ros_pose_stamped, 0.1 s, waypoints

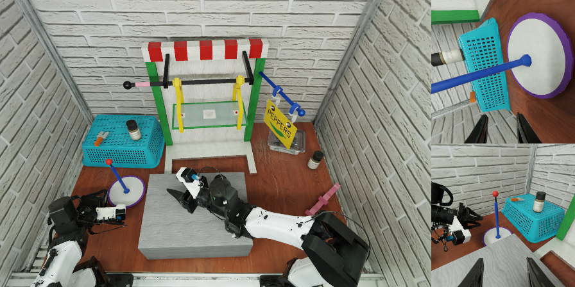R 250 66 235, 47 87 -13, 88 -47 0, 46. L 274 343 105, 88 -11 -47, -45 15 -88, 30. Camera -115 -57 903, 62 0 -78, 0 -100 1
right_pose: {position: {x: 0.2501, y: 0.0656, z: 0.2352}, orientation: {x: -0.646, y: -0.387, z: -0.565, w: 0.339}}
right_gripper: {position: 0.0461}
left_pose: {position: {x: 0.2739, y: 0.3428, z: 0.1046}, orientation: {x: -0.537, y: 0.668, z: -0.371, w: 0.358}}
left_gripper: {position: 0.0299}

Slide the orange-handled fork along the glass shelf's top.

right_pose: {position: {x: 0.2503, y: 0.0658, z: 0.2351}, orientation: {x: -0.646, y: -0.386, z: -0.566, w: 0.338}}
right_gripper: {position: 0.0475}
left_pose: {position: {x: 0.2932, y: 0.3666, z: 0.1449}, orientation: {x: -0.646, y: 0.589, z: -0.391, w: 0.288}}
left_gripper: {position: 0.0378}
